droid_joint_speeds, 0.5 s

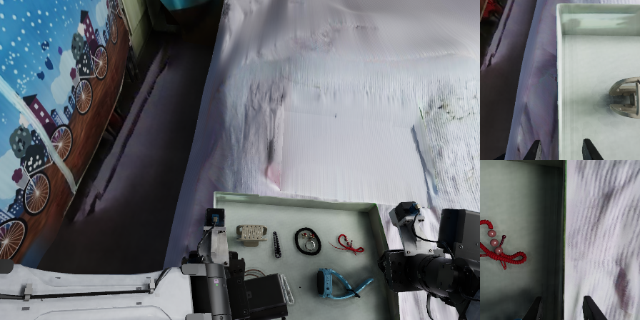R joints -9 65 31 -34 -12 -18, 236 -312 34, 38 16 -91, 20 -98 -8, 35. L joints -73 103 66 -49 -42 -76, 202 32 71, 65 15 -75, 11 -99 -10, 35. Camera 18 -39 698, 54 6 -84, 11 -99 0

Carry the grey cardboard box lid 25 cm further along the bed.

[0.00, 0.00, 0.00, 0.00, 0.00, 0.00, 0.77, 0.00, -0.01, -0.01, 0.01, 0.00, 0.02, 0.77]
